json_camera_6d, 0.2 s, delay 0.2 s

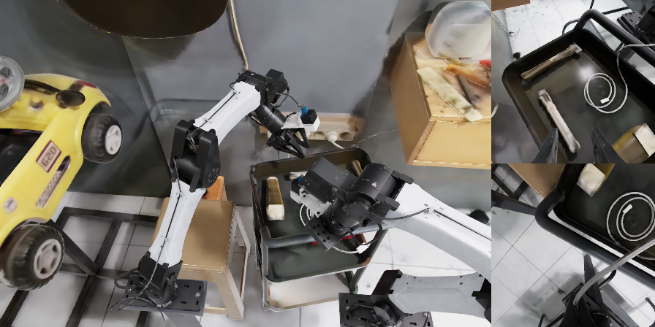R 162 156 757, -16 48 87, 78 -47 40, 2. L 156 -37 938, 71 65 26, -46 72 -52, 35. Camera 887, -6 -61 -79
{"right": {"position": [0.162, 0.156, 0.757], "rotation": [-0.602, -0.742, 0.297, 0.783, -0.473, 0.404], "gripper": 0.002}, "left": {"position": [0.156, -0.037, 0.938], "rotation": [0.528, -0.250, -0.811, -0.464, 0.716, -0.523], "gripper": 0.035}}

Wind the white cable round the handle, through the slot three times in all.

{"right": {"position": [0.159, 0.195, 0.749], "rotation": [-0.842, -0.512, 0.168, 0.533, -0.746, 0.400], "gripper": 0.000}, "left": {"position": [0.158, -0.033, 0.925], "rotation": [0.461, -0.295, -0.837, -0.505, 0.688, -0.521], "gripper": 0.035}}
